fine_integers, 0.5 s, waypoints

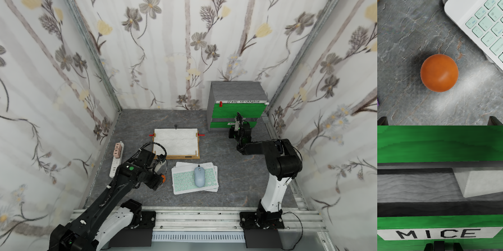R 516 -250 88, 91 2 -41, 2 -100 0, 16. L 171 219 103, 25 -21 -94, -61 -80 1, 80. Camera -107 61 878, 63 -1 -78, 0 -100 2
51643,-24959,8760,-26316,-215,-16931,1641,17128,21917,10341,28307,-9529,4707,8002

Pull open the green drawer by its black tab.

51631,-24689,8748,-26209,-351,-16844,0,17027,21935,10270,28270,-9667,4737,8014
